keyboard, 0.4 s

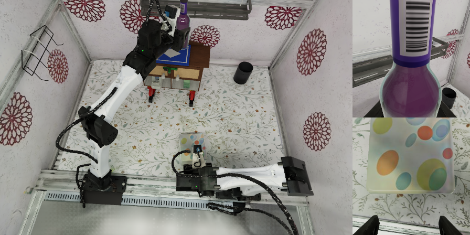R 96 842 195, -4 85 53, 100 0 7, 70. L 28 492 643, 60 5 80, 80 1 -60, 53. Camera 935, 1 89 46, 100 -1 0

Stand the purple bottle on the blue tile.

L> d1 f17 s1 k1 j1 x13
